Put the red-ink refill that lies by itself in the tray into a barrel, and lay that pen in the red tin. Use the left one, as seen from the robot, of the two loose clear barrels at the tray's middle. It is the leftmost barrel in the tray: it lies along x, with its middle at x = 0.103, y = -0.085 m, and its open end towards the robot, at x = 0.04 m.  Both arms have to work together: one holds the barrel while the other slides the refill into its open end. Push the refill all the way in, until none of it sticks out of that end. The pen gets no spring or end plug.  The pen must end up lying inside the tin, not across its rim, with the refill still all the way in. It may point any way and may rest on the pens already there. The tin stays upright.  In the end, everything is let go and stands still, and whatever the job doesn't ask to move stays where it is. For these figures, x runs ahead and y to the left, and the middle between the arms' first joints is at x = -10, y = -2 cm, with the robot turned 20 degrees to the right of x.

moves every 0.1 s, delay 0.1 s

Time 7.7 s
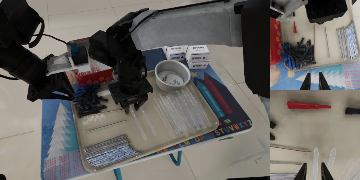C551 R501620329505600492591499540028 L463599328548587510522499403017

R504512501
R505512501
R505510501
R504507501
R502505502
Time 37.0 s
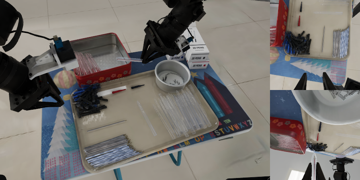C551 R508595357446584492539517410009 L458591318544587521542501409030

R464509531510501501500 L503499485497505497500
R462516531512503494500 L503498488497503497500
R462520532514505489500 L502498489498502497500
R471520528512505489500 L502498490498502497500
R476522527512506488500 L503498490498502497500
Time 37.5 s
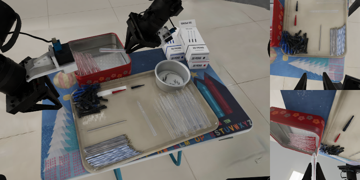C551 R493595368449586506539529413009 L458591317544588519540500408030

R481522526511507487500 L503498490498502497500
R482521526511507487500 L502498491498502497500
R486521519509505489500 L502498490498502497500
R490522513506504489500 L503498490498502497500
R492521513505504490500 L503498490498501497500
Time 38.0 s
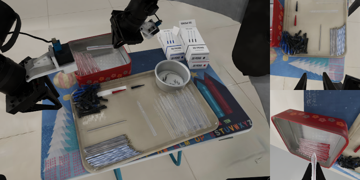C551 R487598375459589520538537415009 L458591317544588519539500408030

R492520513505504491500 L503498491498501497500
R493521509504503492500 L503498491498501497500
R494521506503502492500 L503498491497501497500
R493520507503502493500 L503498491497501497500
R492519508503502494500 L503498491497501497500
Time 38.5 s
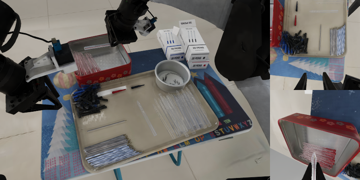C551 R484599380465590527538540416009 L458591317544588519539500408030

R493520506503502494500 L503498491498501497500
R495520503502502494500 L503498491498501497500
R497519501501501495500 L502498492498501497500
R497518501500501496500 L502499493498501497500
R498517502500500497500 L502499493498501498500
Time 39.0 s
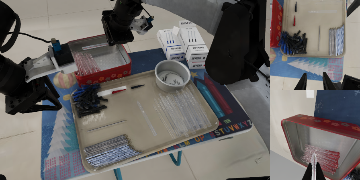C551 R483600381468590529538541417009 L459590316545587518539499408030

R497517502500500497500 L501499493
R497518501500500497500 L501499494
R497518502500500497500 L501499494
R497518502 L501499494
R497517502 L501499494
R497517502 L501499494
R497517502 L501499494
R497518502 L501499494
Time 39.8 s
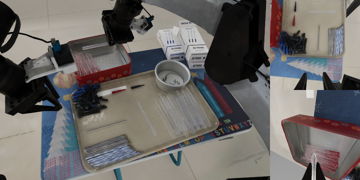C551 R483599381468590529538541417009 L459590316545587518539498408030

R497518502 L501499495
R497518502 L501499496
R497518502 L501500498
R497518502
R497518502
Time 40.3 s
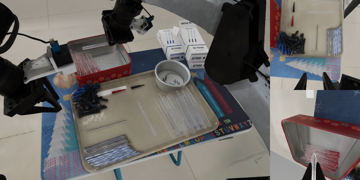C551 R483599381468590529538541417009 L459590315547587517538497408030

R497518502
R496526500499501496500
R495534499498502494500
R495542499497502494500
R496545499496501494500
R497538499497500495500
R498534500497500496500
R497531500498500496500
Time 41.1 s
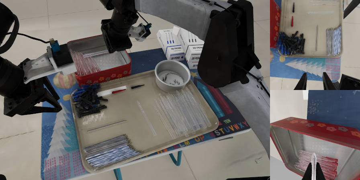C551 R482608380472592526538536415009 L459590315547587517538497408030

R497531500498500497500
R497528500498500497500
R497526501
R497528500498500498500
R497526500
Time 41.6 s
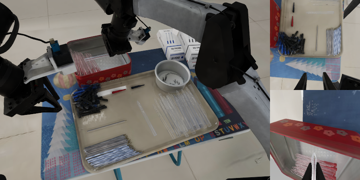C551 R482611380473593525539534414009 L459590315547587517538497408030

R497528500498500498500
R498531500497500497500
R498531499497500497500
R498528499497500497500
R498522499
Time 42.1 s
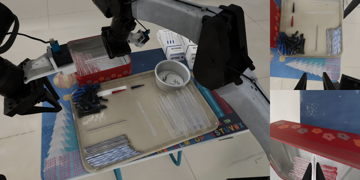C551 R482614380474594524539533414009 L459590315547587517538497408030

R498518500
R498517499
R498517499
R498518499
R498517499
R498517499
R498518499
R498517499
R498517499
R498517499
R498518499
R498517499
R498518499
R498518499
R498518499
R498518499
R498518499
R498516500
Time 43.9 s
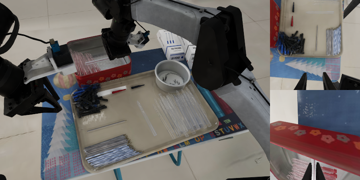C551 R482616380475594524539532414009 L459590315547587517538497408030

R498511500
R499509499
R500508498
R500507498
R500507498
R500507498
R500507498
R500507498
R500507498
R500507498
R500507498
R500507498
R500503498
R500499498
R500499498500500499513
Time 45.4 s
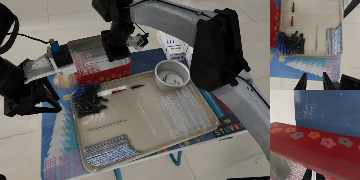C551 R482617381475594523539532413009 L459590315547587517538497408030

R500499498500500499513
R501499498500500499509
R501499498
R501499498
R501499498
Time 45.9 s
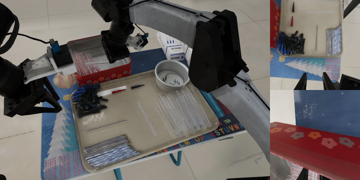C551 R481617381475594523539532413021 L459590315547587517538497408030

R502489497502500500500
R504479495504500501500
R506464494506500502500
R503437498511500506500
R507425496513500507500
R512423491513500507500
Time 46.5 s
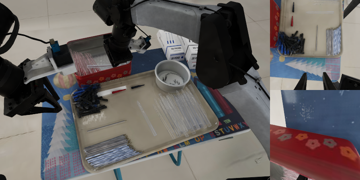C551 R485614377476594523540531414021 L459590315547587517538497408030

R521427483510500506500
R526431478508500505500
R525441479507500504500
R522448481506500504500
R513463490506500503500
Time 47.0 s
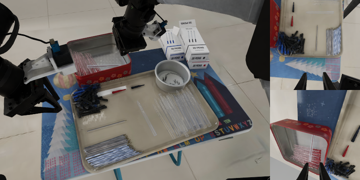C551 R494595368473592528538537415021 L459590315547587517538497408030

R507474495505500502500
R503482499504500502500
R503484499504500501500
R503483500504500502500
R502482500504500502500
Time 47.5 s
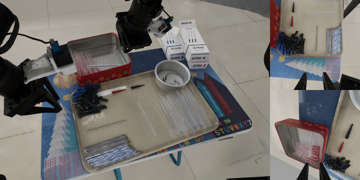C551 R495593366473592529538538416021 L459590315547587517538497408030

R502482500504500502500
R502482500504500502500
R502482500504500502500
R502482500504500502500
R502482500504500502500
R502482500504500502500
R502483500504500502500
R501485500503500502500
R500491501
R500497501
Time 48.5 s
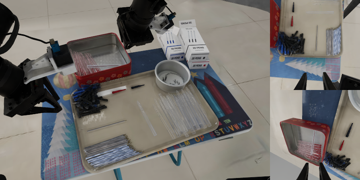C551 R495589366472591531537541417021 L459590315547587517538497408030

hold
hold
hold
hold
hold
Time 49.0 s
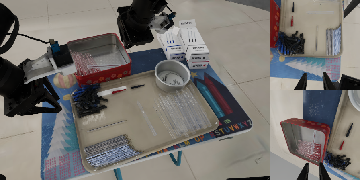C551 R495589366472591531537541417021 L459590315547587517538497408030

hold
hold
hold
hold
hold
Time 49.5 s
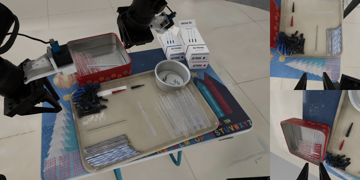C551 R495589366472591531537541417021 L459590315547587517538497408030

hold
hold
hold
hold
hold
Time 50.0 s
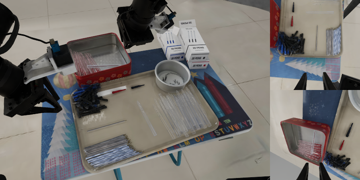C551 R495589366472591531538541417021 L459590315547587517538497408030

done
